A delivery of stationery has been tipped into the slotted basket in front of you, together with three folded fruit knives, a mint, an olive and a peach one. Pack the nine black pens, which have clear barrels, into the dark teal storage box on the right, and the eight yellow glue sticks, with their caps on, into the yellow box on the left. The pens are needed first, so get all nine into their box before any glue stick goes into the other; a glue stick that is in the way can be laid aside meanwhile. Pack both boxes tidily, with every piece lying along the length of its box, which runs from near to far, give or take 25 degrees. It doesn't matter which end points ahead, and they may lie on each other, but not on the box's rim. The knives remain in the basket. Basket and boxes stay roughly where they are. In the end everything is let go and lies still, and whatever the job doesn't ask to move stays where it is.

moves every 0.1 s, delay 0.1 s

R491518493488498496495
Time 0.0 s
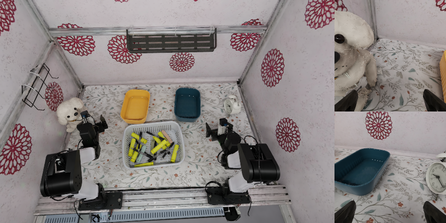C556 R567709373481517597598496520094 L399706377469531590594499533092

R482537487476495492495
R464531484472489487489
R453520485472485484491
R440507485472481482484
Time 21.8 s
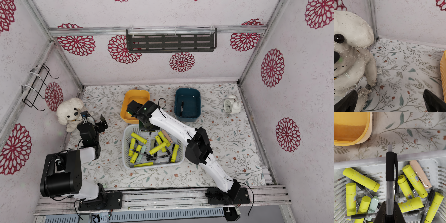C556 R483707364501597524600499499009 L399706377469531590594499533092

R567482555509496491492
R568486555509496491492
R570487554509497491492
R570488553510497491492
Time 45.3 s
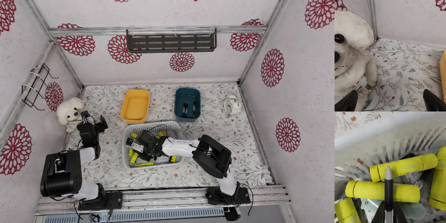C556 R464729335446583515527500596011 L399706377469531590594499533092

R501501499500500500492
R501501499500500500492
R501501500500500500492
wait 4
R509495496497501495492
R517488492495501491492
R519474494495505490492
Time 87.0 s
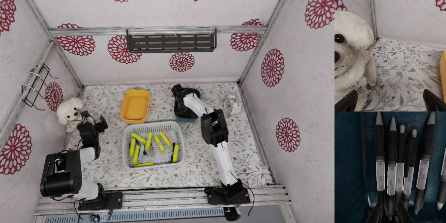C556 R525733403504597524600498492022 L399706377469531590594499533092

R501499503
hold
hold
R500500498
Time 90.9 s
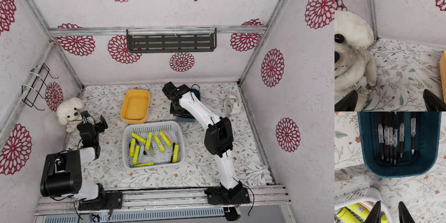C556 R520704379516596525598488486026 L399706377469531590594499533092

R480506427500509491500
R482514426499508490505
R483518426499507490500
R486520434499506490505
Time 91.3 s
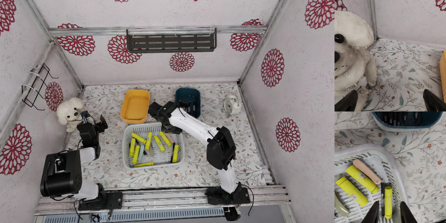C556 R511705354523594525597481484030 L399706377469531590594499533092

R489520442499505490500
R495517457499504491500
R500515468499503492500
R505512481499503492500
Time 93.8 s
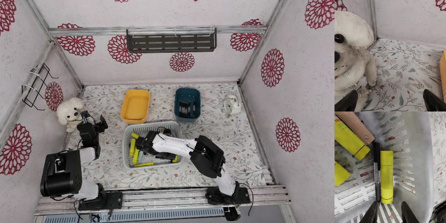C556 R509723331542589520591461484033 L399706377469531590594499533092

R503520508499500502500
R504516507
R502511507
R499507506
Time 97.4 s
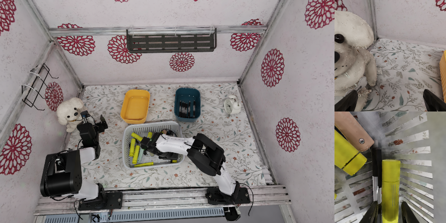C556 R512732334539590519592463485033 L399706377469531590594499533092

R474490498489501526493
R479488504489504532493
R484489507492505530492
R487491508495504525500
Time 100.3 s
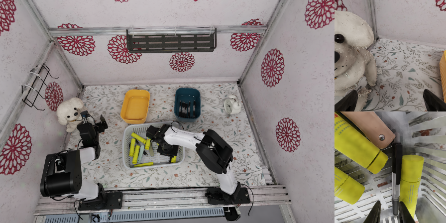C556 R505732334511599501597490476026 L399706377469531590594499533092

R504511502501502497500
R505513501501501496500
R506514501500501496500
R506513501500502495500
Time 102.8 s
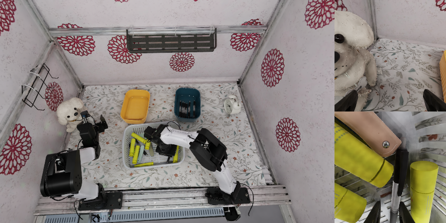C556 R504736336516599500595485473025 L399706377469531590594499533092

R492498501
R493498500
R494498499500499501500
R494494499
R495490499
R495486500500499502500
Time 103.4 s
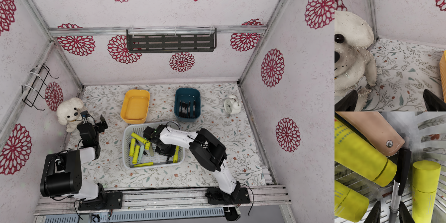C556 R503736336516599501595485474025 L399706377469531590594499533092

R496483500
R501483498
R506483497
R508484496
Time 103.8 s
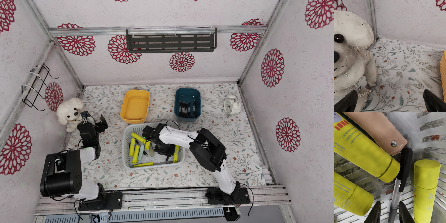C556 R502735336516599501595485474025 L399706377469531590594499533092

R509484496
R506484496
R504484497
R503485498
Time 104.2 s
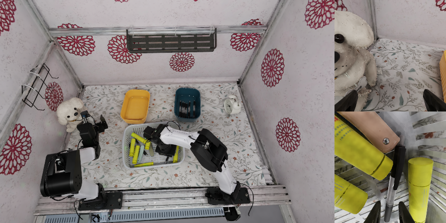C556 R504734335516599501595485474025 L399706377469531590594499533092

R503486498
R503486498
R503486498
R502488499
R502493499
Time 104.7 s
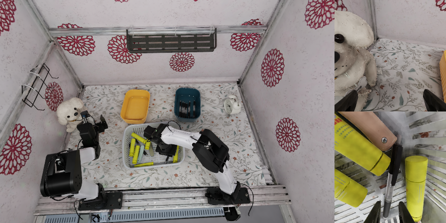C556 R504732335515599502596486474025 L399706377469531590594499533092

R502498499
R501501499
hold
hold
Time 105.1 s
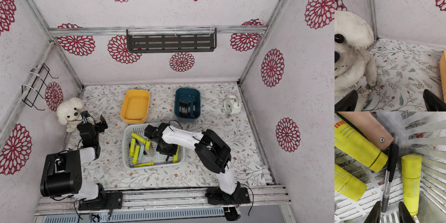C556 R504730335515599501596486475025 L399706377469531590594499533092

hold
hold
R498506503504509499500
R496510505508517499500
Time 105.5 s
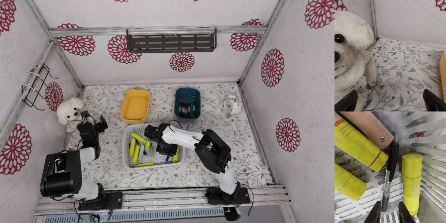C556 R504730335514599501596486475025 L399706377469531590594499533092

R496514505508516499500
R498516505507512498500
R499517504505507498500
R500519502504504497500
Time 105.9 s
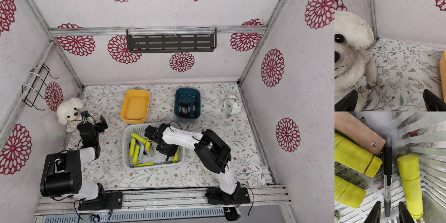C556 R505732336514599503592488462025 L399706377469531590594499533092

R500517502503502497500
R500515501502501497500
R499512502502501497500
R499511501502501497500
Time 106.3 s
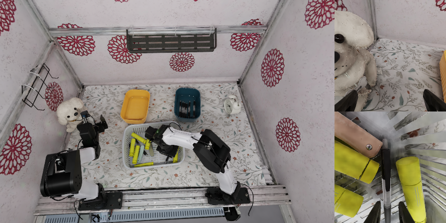C556 R505734336515599504591488460025 L399706377469531590594499533092

R499511501502501497500
R499510501502501497500
R499510501502500498500
R499510501502500497500
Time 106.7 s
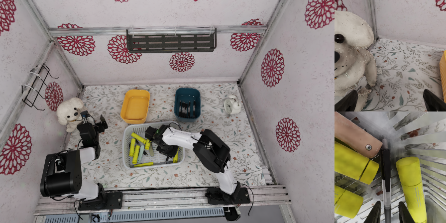C556 R505734336515599504590488459025 L399706377469531590594499533092

R499508501
R499505501
R499501502
R499501501
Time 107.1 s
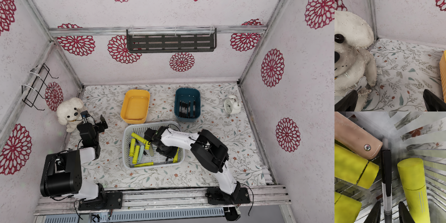C556 R505736336517598505590486459025 L399706377469531590594499533092

R499501501
R499501501500500500475
R499501501500500500475
R500500501500500500491
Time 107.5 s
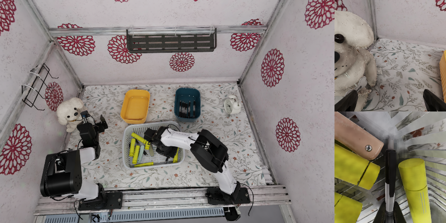C556 R505736336517598506590487459010 L399706377469531590594499533092

R500500500500500500492
R500500500500500500492
R500500500500500500492
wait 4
R502490499498500498492
R504480497497500496492
R504466498497499496492
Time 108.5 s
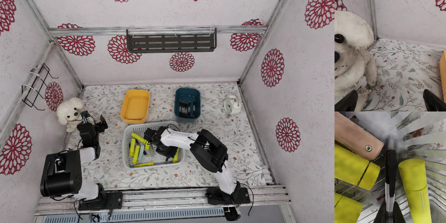C556 R505736336518598505590486459009 L399706377469531590594499533092

R504455499497498497492
R505445501498495498492
R506437502500492500492
R510437511501488502492
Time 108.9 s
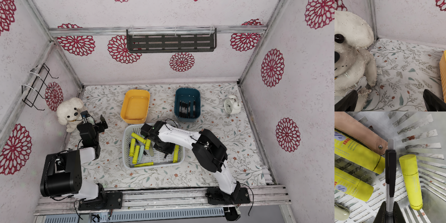C556 R502726338519598505591484461009 L399706377469531590594499533092

R515437522502486504492
R527447541503487504492
R537458555503487504492
R545470563503487503492
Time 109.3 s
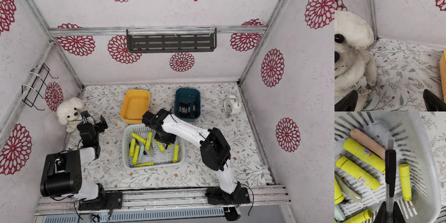C556 R505712347515599508594488469009 L399706377469531590594499533092

R545477567503486503492
R543487567502486503492
R542497566501485502492
R541504565500485502492
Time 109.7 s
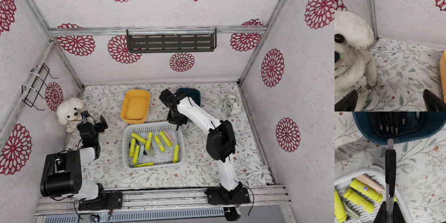C556 R519707371511599512596493474009 L399706377469531590594499533092

R539505566501485503492
R533503571506487506492
R529502575510488507492
R524508562509490507492
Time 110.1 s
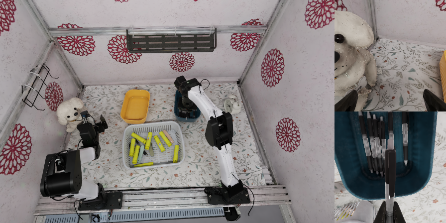C556 R532711395509598515598494481009 L399706377469531590594499533092

R519513548508491506492
R509523529504491505492
R501527522503492505492
R496530515502494505492
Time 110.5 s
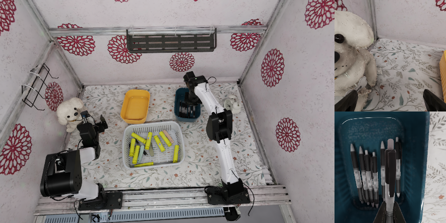C556 R540718409506598520599497486009 L399706377469531590594499533092

R497532511502495504492
R500531506501497504492
R501528505501498503492
R501520506501498504492
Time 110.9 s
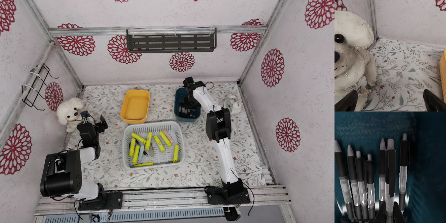C556 R540730409506598517599496489009 L399706377469531590594499533092

R501515506501499504492
R501509505501499504492
R500505503501499503492
R500503503501499503492
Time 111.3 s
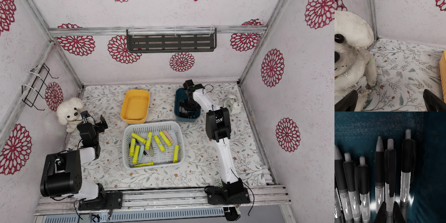C556 R540735409505598517599496489009 L399706377469531590594499533092

R500503502501499503492
R500503502501499503514
R500503502501499503508
R499503502501499503506
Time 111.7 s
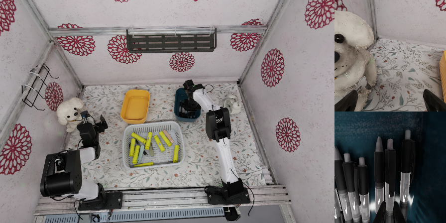C556 R541735409506598517599496489014 L399706377469531590594499533092

R497503502500498504500
R497503502500498504500
R497503502500498504500
R497503502500498504500
R497503502500498504500
R497503502500498504500
R497503502500498504500
R497503502500498504500
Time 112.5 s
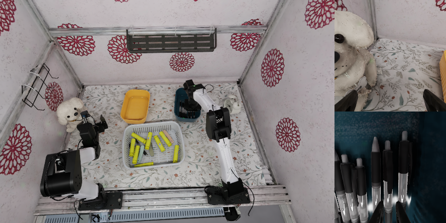C556 R541735409506598517599495489018 L399706377469531590594499533092

R498503502500499504500
R498503502501499503500
R497503502
R497503501
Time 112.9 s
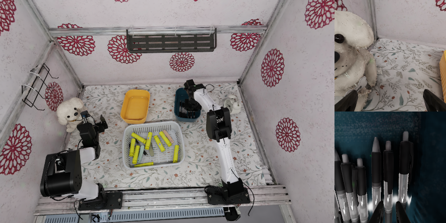C556 R541735409505598517599497490018 L399706377469531590594499533092

R498503501
R501492490496500501500
R503482478490500499500
R500460486495500501500
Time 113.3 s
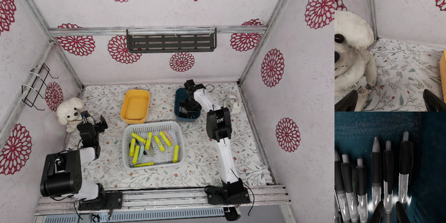C556 R541735409505599516599497490018 L399706377469531590594499533092

R496439498502499503500
R495431503508501505500
R496431500509502505500
R486443485505503505500
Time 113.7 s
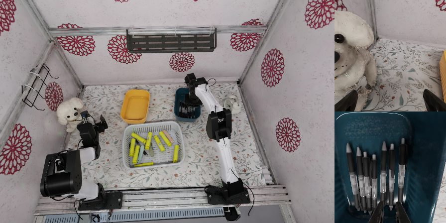C556 R540722410502598518600500491018 L399706377469531590594499533092

R474444478505504506500
R452447473506503507500
R432454468507501508500
R422465456505500508504
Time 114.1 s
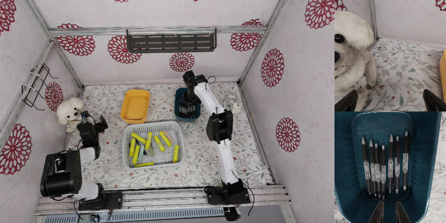C556 R533713404500598519599502488018 L399706377469531590594499533092

R424473448504501508500
R428472449505503509505
R430468454507504510500
R428469458509505511500
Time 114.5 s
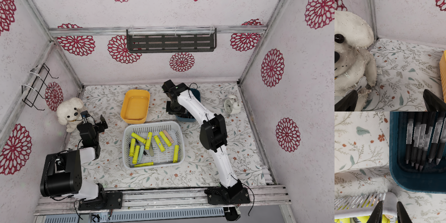C556 R509712386496599517600506493021 L399706377469531590594499533092

R429473457508504511500
R430479455507504510505
R431482456507504510505
R434487456507504509505
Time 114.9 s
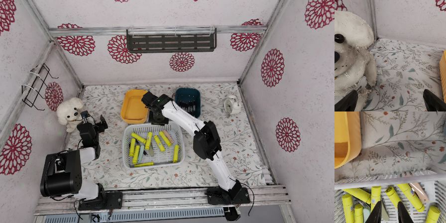C556 R485711369488597519599513496024 L399706377469531590594499533092

R435492456507503508500
R442497462506502507500
R447502469505502505500
R461502480504502504500
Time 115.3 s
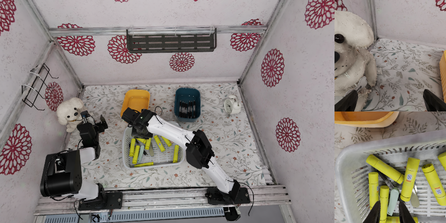C556 R465712352482596521598518500026 L399706377469531590594499533092

R471498487504502504500
R486493495504503503500
R490488501504503503500
R493486504504503503500
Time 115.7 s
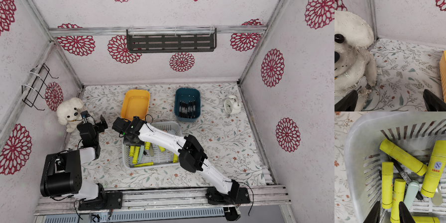C556 R457716345481596521598520500026 L399706377469531590594499533092

R495487503504502503500
R499490501503502501500
R500490501503502501500
R500490500503502501500
R499490500503502501500
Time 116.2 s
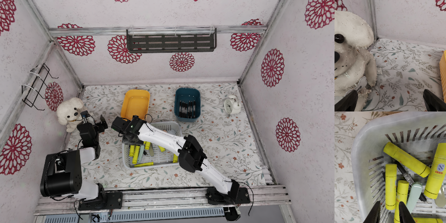C556 R455715346479595522598521499026 L399706377469531590594499533092

R499490500503501501500
R499491500
R499491500
R500491501
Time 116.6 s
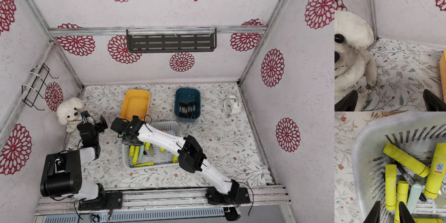C556 R455715346480595524598521499026 L399706377469531590594499533092

R500491500
R499492500
R499492500
R499493500
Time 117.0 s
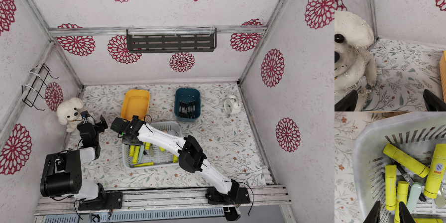C556 R455715346480595525598521499026 L399706377469531590594499533092

R499495500
R500498500
hold
hold
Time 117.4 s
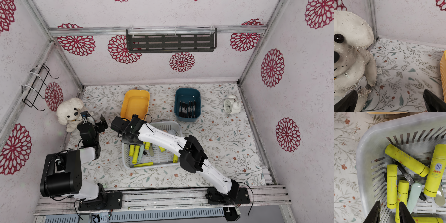C556 R455713346479594525598522499026 L399706377469531590594499533092

hold
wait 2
R494508503499499502506
R489516506499499504506
R491528506498499503506
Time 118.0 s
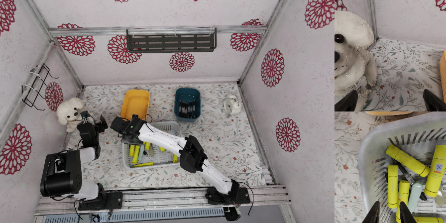C556 R454713347478594526597523499029 L399706377469531590594499533092

R495539505496499500500
R496540504495499499500
R495536507496499500500
R497540508496499498500
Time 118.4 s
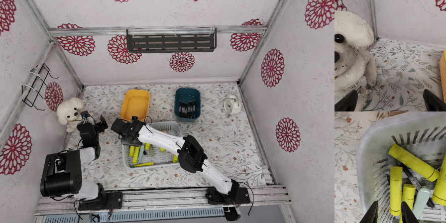C556 R452717347475593525597526499032 L399706377469531590594499533092

R500546507496499496500
R501548506495499495500
R502546505495499495500
R502542505496499496500
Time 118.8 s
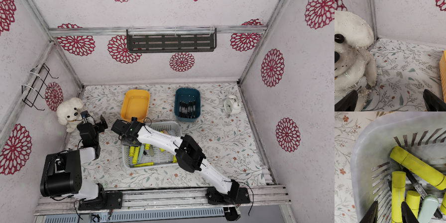C556 R451722348475594525597526499033 L399706377469531590594499533092

R503538505496500496500
R504533504496500496500
R504532503496500496500
R505530503496500496500
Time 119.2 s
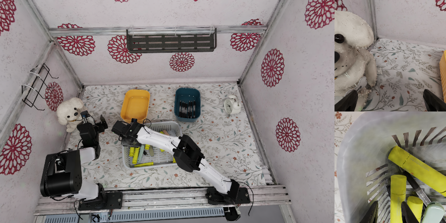C556 R451726349475594524597526499033 L399706377469531590594499533092

R504527503496500496500
R505527503496500496500
R505527502496500496500
R504522502497499497500
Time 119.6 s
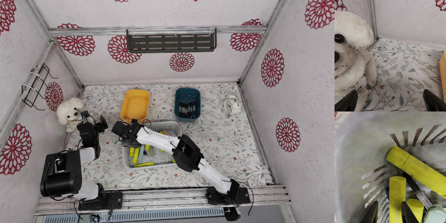C556 R451729349477594524597524499033 L399706377469531590594499533092

R502513501
R499504499
hold
hold
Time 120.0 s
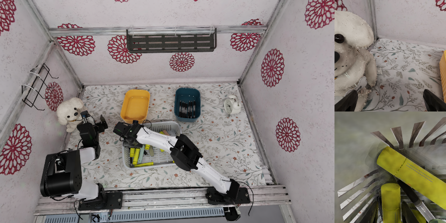C556 R452733350478595521597522499033 L399706377469531590594499533092

hold
hold
hold
hold
hold
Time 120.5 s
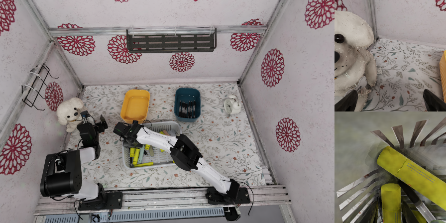C556 R452734350478595521597522499033 L399706377469531590594499533092

hold
hold
R500498500
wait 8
R500498500500500500480
R500498500500500500481
R500498500500500500488
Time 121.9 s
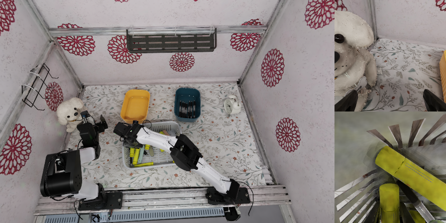C556 R452734350479595521598522499025 L399706377469531590594499533092

R499498500500500501489
R499498500500500501489
R499498500500500501489
R499498500
R499498500
hold
hold
hold
R499498500
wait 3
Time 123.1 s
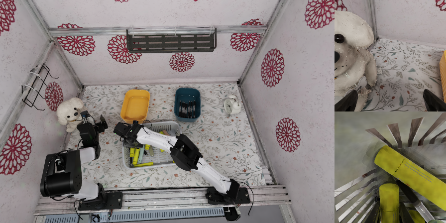C556 R452734350479595521598522499025 L399706377469531590594499533092

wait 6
R514492497498502495490
R529486493495504491490
R524469498498509494490
R514456506501513498490
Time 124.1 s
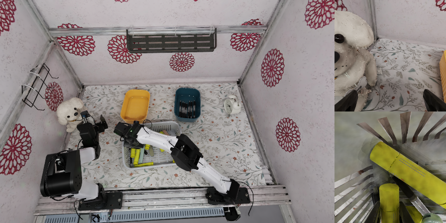C556 R454732348482596519598519498025 L399706377469531590594499533092

R516457508503516499490
R523464506503518498490
R536483500501519493490
R539494499500519492490
